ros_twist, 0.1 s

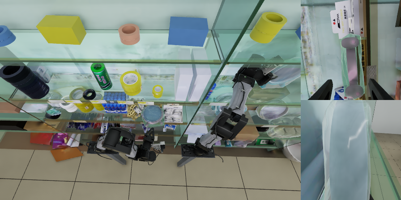R 315 -644 398, 11 -98 -15, -99 -12 4, 24. L 110 -12 50, 94 -32 -8, -6 6 -100, 58. Camera -198 -26 971, 52 3 -86, 4 -100 -2

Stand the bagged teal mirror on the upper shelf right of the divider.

right_twist: {linear: {x: 0.001, y: 0.001, z: -0.025}, angular: {x: 0.00, y: -0.01, z: -0.03}}
right_gripper: {position: 0.000}
left_twist: {linear: {x: 0.004, y: 0.001, z: -0.008}, angular: {x: -0.03, y: 0.00, z: 0.02}}
left_gripper: {position: 0.058}
